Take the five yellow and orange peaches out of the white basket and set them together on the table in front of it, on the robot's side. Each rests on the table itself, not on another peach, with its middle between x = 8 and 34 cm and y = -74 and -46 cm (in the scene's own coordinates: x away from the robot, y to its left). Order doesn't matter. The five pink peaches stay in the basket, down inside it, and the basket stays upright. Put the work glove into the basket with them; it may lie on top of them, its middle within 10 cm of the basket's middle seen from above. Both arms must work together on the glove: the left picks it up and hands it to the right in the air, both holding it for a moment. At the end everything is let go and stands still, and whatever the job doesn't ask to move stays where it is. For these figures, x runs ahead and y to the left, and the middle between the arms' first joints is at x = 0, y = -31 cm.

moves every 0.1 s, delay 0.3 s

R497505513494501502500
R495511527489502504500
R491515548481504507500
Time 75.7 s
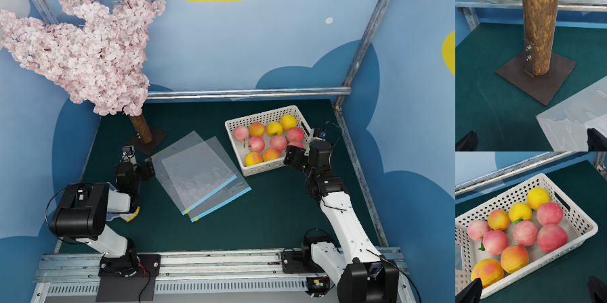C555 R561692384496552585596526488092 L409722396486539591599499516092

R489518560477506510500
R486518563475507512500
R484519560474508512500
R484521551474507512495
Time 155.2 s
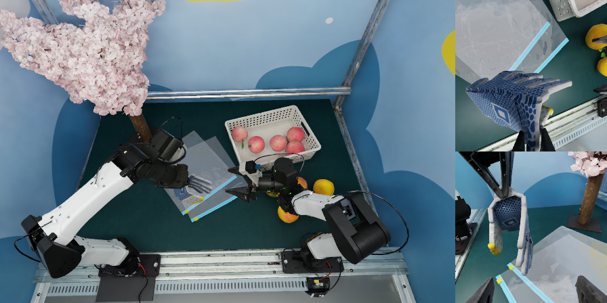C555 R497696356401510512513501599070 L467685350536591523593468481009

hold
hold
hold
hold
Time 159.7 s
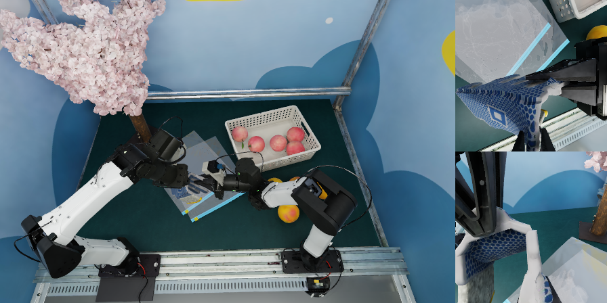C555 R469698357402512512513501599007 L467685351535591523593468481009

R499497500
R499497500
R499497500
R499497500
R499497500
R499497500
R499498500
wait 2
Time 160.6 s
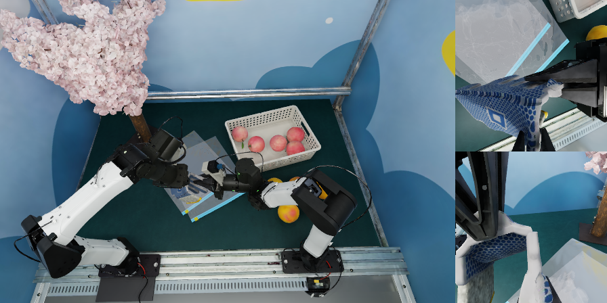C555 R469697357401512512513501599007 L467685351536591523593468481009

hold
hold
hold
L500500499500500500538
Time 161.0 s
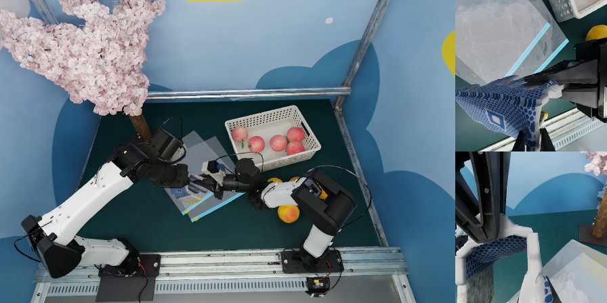C555 R469697357401511512512501599007 L467685350536591523593468481009

L500500499500500500538
L499500500500500500526
hold
R500502499
R500501498
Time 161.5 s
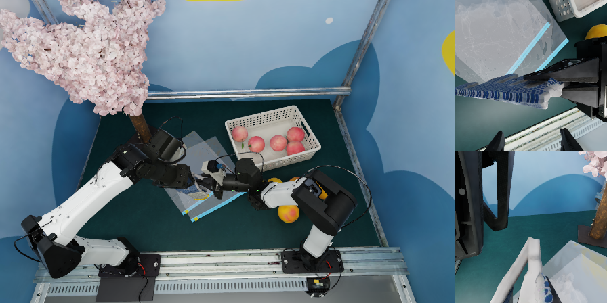C555 R469696358401511513514500599007 L467685350536591523593468481045

R510493501504501495493 L495488497
R520485504508502490493 L489476494
R530477510515504484493 L473473494502498504510
R536473516520505479493 L457478495504496508510
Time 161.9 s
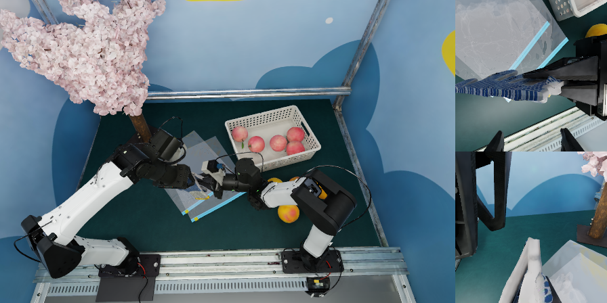C555 R469697358402511514514500599007 L467685350536591522593468481045

R540484523523507471493 L441496496504494514518
R542500526524509464493 L433507498505493518514
R544513530525510458493 L429514501506493520521
R546517533526511455493 L428520502506494522514
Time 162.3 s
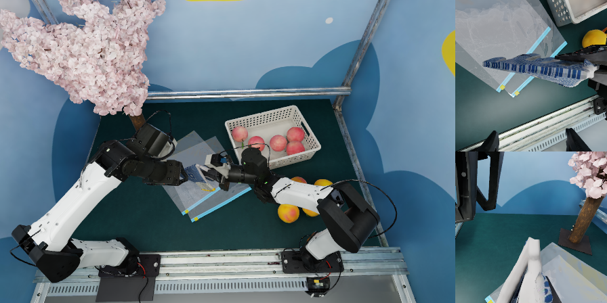C555 R476683363404519523519477596007 L458676349533590527594470485060

R549515536528511454493 L433520503506495521518
R552510539530511455493 L438517504506496520512
R556508542529511457493 L460512504504499515506
R559507545528510459493 L479508505502502511500
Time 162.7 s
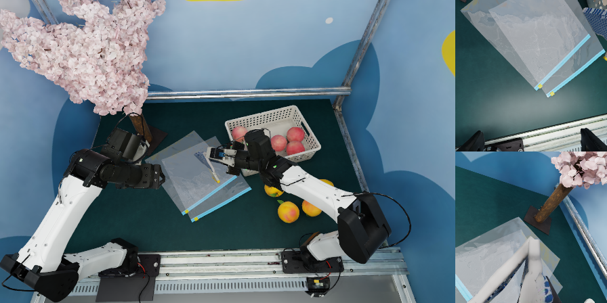C555 R485681373417538540517449584007 L439678349518592536598484494083

R559508546523509464493 L494506506500504507500
R557508545519507469493 L497506506500502505500
R553507542515504476493 L497506505500501504500
R550504539512502481493 L498506505500501503500
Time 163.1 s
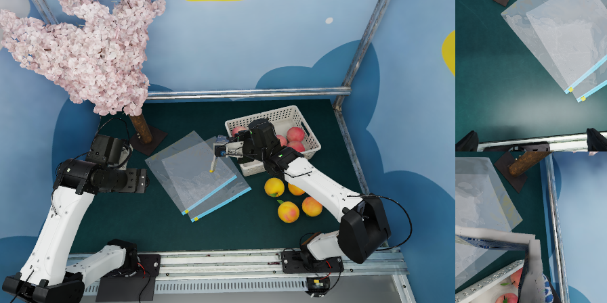C555 R499680387440549563502422563007 L427681349505591540600495497091

R546502538511500485493 L498505505500501503500
R541500537510498488493 L498505505
R530512527509496492493 L498505505
R521524519507495494493 L498505505
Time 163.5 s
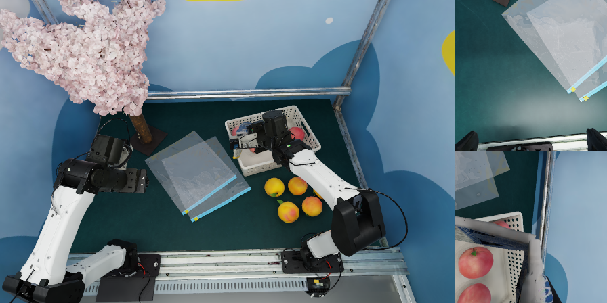C555 R517684402458552574487416552007 L426681349504592540600497496091

R510536507504495497493 L499505505
R505546501502495498493 L498505505
R508545498500496499493 L499504505
R513541498500497499493 L499503504
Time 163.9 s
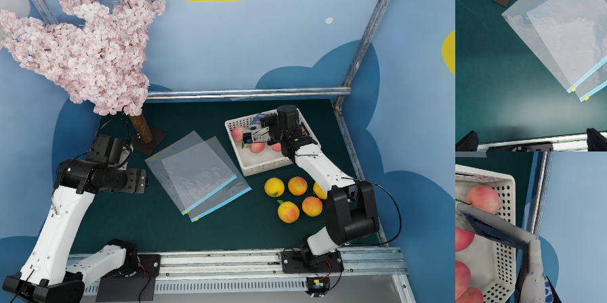C555 R528688412464550579481413546007 L426681349504592540600497496091

R519534498499497499493 L499503504
R522530498499497499493 L499503504
R524524497498497499493 L499503504
R524522496497496498493 L499504504
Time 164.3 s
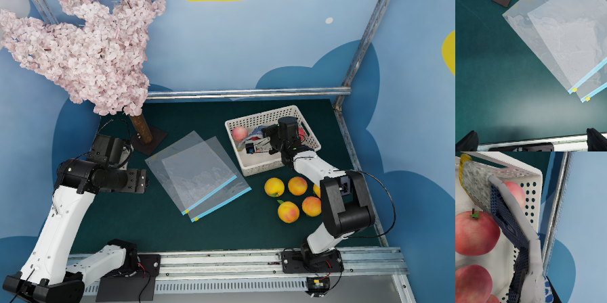C555 R531703412464552578478414547007 L426682349504591540600498496091

R524521495496496498493 L499503503
R523521494495496498493 L500502502
R514518492495496499529
R505515491495495500529
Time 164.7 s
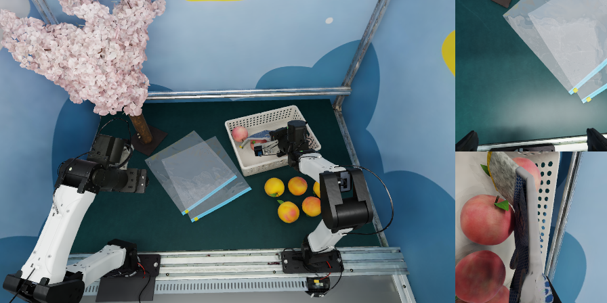C555 R540708414465553578478415548007 L426682349503592540600498496091

R498513490495495500522
R498513490495496500500
R499513490495497500500
R500512490495498501500
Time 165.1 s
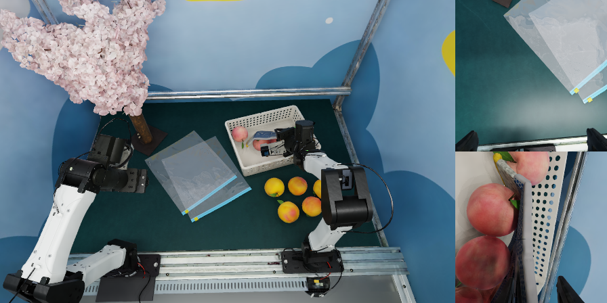C555 R545710414466553577476415548035 L426682350503592540600499496091

R500513490495498501500
R500512490495498501500
R500513490495498501500
R500513490495498501500
